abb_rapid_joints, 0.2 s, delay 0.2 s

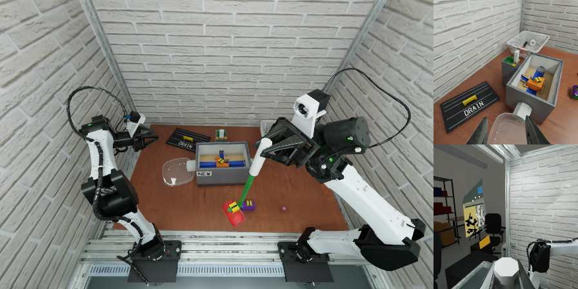R joints 44 71 89 27 -68 43, 74 -23 608, -45 85 26, 88 47 -1, 20. L joints 29 100 102 -81 72 78, 367 330 333, 52 -80 -31, -84 -55 0, 40. Camera -140 71 865, 65 -1 -76, 0 -100 2
T_ROB_R: MoveAbsJ [43.7,71.2,89.2,27.3,-68.5,43.3], vmax, fine, tool0;
T_ROB_R: g_MoveTo 20.1;
T_ROB_L: MoveAbsJ [29.4,99.9,101.6,-80.8,71.7,78.2], vmax, fine, tool0;
T_ROB_L: g_MoveTo 40.4;

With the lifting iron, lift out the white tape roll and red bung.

T_ROB_R: MoveAbsJ [43.4,71.3,89.1,27.6,-66.7,44.0], vmax, fine, tool0;
T_ROB_R: g_MoveTo 5.8;
T_ROB_L: g_MoveTo 41.0;
